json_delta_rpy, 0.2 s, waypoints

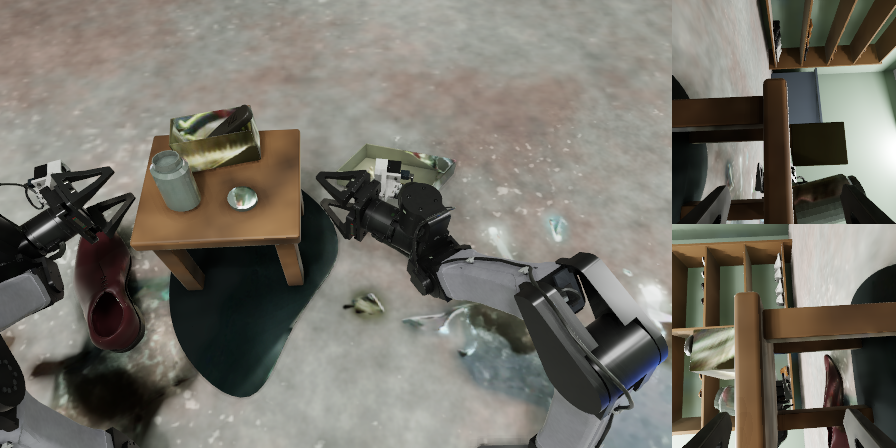R 423 10 192, 58 81 -6, -5 -3 -100, 74. L 421 357 230, 66 -75 2, -4 -1 100, 74. Camera 9 -11 803, 50 1 -87, -2 -100 -2

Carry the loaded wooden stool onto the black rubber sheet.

{"right": {"position": {"x": -2.4, "y": -5.8, "z": 24.5}, "rotation": {"roll": 1.3, "pitch": -2.7, "yaw": -0.1}, "grip": 0.81}, "left": {"position": {"x": 7.3, "y": 8.7, "z": -4.9}, "rotation": {"roll": -1.4, "pitch": 2.1, "yaw": 0.9}, "grip": 0.81}}
